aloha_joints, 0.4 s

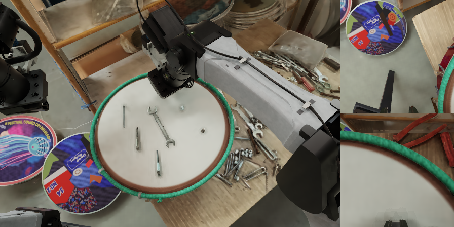R joints 47 128 127 -59 1 2, 378 86 176, 35 35 -87, 70 -71 0, 9. L joints 2 75 87 -89 -4 -17, 234 332 251, 22 9 -97, 33 -94 -1, 21. Camera -8 -26 655, 53 15 -84, 15 -98 -8
[0.040, 1.310, 1.517, -1.550, -0.077, -0.291, 0.22, 0.814, 2.233, 2.208, -1.030, 0.019, 0.036, 0.09]

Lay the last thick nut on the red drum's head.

[0.040, 1.310, 1.517, -1.550, -0.077, -0.291, 0.22, 0.825, 2.253, 2.213, -1.029, 0.018, 0.039, 0.02]
